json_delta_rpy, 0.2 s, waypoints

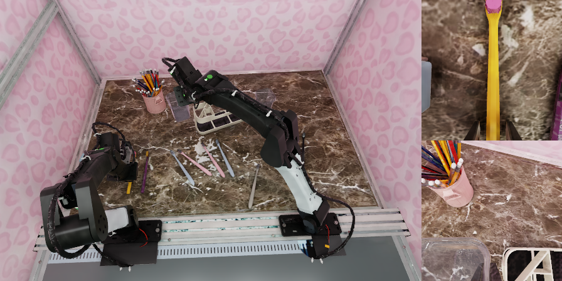R 431 106 210, 64 27 -72, 35 -93 -4, 5. L 201 337 16, 20 0 -98, 0 -100 0, 23. Camera -176 21 847, 53 0 -85, -4 -100 -2

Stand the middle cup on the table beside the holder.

{"right": {"position": {"x": -2.1, "y": 15.3, "z": -22.3}, "rotation": {"roll": 1.3, "pitch": -1.9, "yaw": -1.6}, "grip": 0.00}, "left": {"position": {"x": 0.1, "y": 0.0, "z": 0.0}, "grip": 0.26}}
